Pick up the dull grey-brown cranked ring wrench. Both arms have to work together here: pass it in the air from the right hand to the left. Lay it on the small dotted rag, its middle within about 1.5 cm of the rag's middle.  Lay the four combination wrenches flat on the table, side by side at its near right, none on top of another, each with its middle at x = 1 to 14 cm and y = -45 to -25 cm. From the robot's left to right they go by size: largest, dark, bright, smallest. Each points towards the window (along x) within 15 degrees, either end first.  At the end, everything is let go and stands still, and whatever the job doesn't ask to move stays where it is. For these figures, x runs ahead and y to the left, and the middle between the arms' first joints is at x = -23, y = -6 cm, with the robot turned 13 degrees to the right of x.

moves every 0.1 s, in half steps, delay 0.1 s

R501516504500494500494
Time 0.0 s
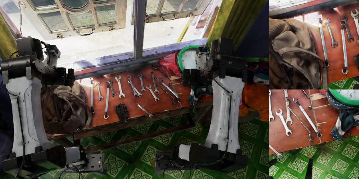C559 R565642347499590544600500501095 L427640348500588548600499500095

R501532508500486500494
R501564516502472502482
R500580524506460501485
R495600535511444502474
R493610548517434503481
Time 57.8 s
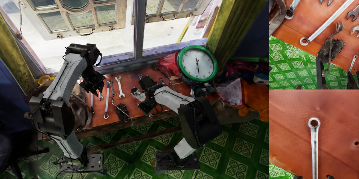C559 R517709344486598512569501572030 L460671347513598488569500573023

hold
hold
hold
hold
hold
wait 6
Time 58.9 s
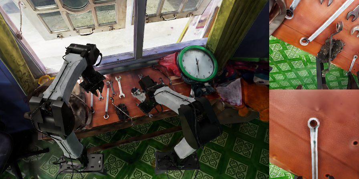C559 R517708344486598513569501572030 L460671347513598488569500573023

hold
R498506500
R498512500500496500500
R500518500
R500518500498494500500
R502524498
R502530498
R501534496
R503538493
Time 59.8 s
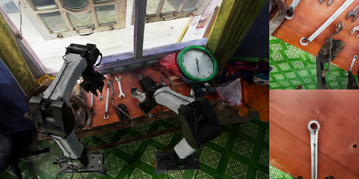C559 R517709345485598514568500573030 L460671347513598488569500573023

R503538493
R503536495
R503536495
R503538493
R503538493
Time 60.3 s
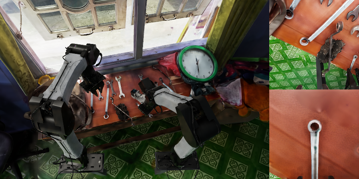C559 R517713345485598514568500574030 L460671347513598488569500573023

R505538491
R503536493
R500500500500500500500
hold
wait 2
R500502500500500500471
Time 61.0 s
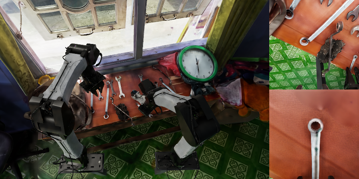C559 R517714344486598513568500574030 L460671347513598488569500573023

R500502500500500500471
R500502500500500500489
R500502500500500500494
R500502500500500500494
R500502500500500500494
R500482500
R500462500
R507424503
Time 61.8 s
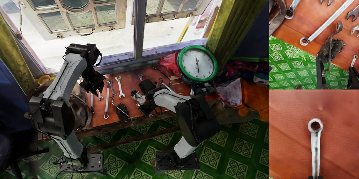C559 R517713344486598513568500574007 L460671347513598488569500573023

R512390510
R557404525500514500495
R604438532498528498494
R647486533491538497495
R655508532489538498494
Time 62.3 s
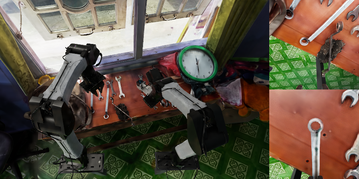C559 R530698351487598518577498563007 L460671347513598488569500573023

R646510540494534499494
R639512549496532503495
R615522548496526503495
R596530543499520504495
R556540532501510504495
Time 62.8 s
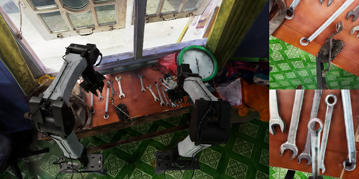C559 R559701358494598517592499540007 L460671347513598488569500573023

R526546524
R507532519
R502524510
R500516502
R500514500
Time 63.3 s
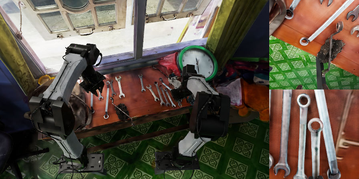C559 R562705361494598519592498539007 L460671347513598488569500573023

R500516498
R499516496
R499514496
R501510496
R502504498
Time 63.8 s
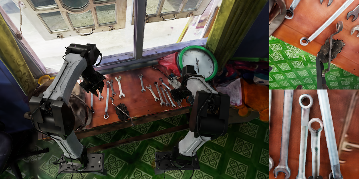C559 R562707361492598518592500540007 L460671347513598488569500573023

hold
hold
hold
R505502491
R508502485
R509504480
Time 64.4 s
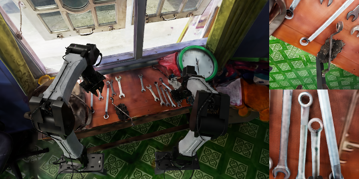C559 R562708359491598517592501539007 L460671347513598488569500573023

R508500485
R505498495
R503498504508498499495
R501502508508498499495
R501508508508500499495
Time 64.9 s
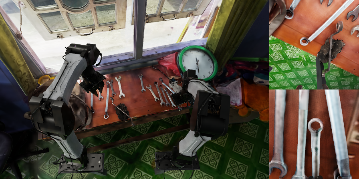C559 R563712356491598515592502540007 L460671347513598488569500573023

R501510508506500499495
R501512508
R501510508
R501510504
R500506502
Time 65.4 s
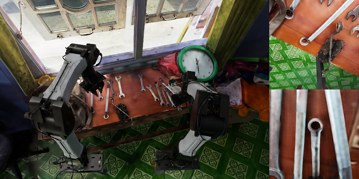C559 R563714357491598518592501540007 L460671347513598488569500573023

R500504502
R500504502
R500504502
R500506500
R500504500
R500504500
R500504500
R500504500
R500504500
R500504500500500498514
R500504500500500498509
R500504500500500498506
R499506496
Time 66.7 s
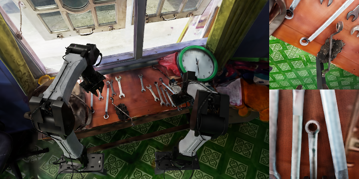C559 R564714358492598519592500540016 L460671347513598488569500573023

R501504496
R501504496
R499504496
R499486496
R501468496
R501430496
R500394500
R497356505508502499500
R492340499510506500500
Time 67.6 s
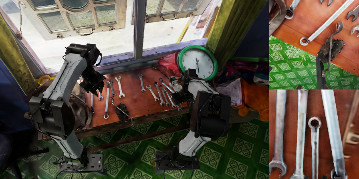C559 R564704359492598519592500540016 L460671347513598488569500573023

R479332485511510504506
R470328478511514508506
R461324474514516510508
R457320470514518512505
R459330470514518512506
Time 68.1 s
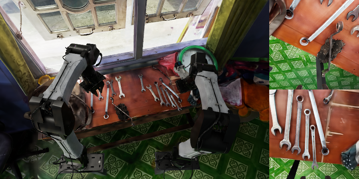C559 R560669360491594533595497532026 L460671347513598488569500573023

R461344470512518512500
R468382467508516511500
R475412468504514510500
R483446468501510506500
R488462476501506504500
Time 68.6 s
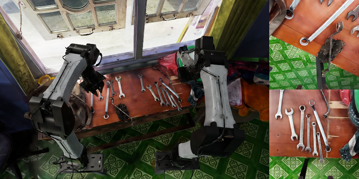C559 R556652359490592539597500526029 L460671347513598488569500573023

R491472481
R492472485
R492470489506502501500
R493470491506502501500
R493472493506500501500
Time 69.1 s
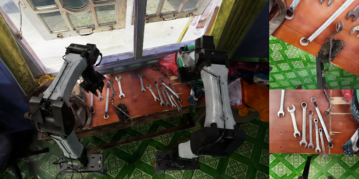C559 R556651358489592537597502524029 L460671347513598488569500573023

R495480493
R497490494
hold
hold
hold
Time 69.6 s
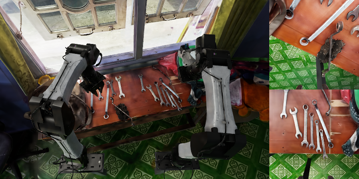C559 R555649356489591539597501524029 L460671347513598488569500573023

hold
hold
hold
hold
hold
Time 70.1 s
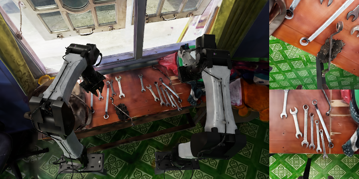C559 R555649356489591539597501524029 L460671347513598488569500573023

hold
hold
hold
hold
hold
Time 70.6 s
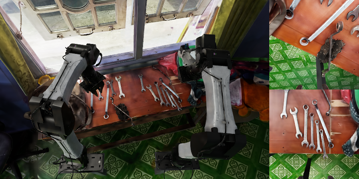C559 R555649356489591539597501524029 L460671347513598488569500573023

done
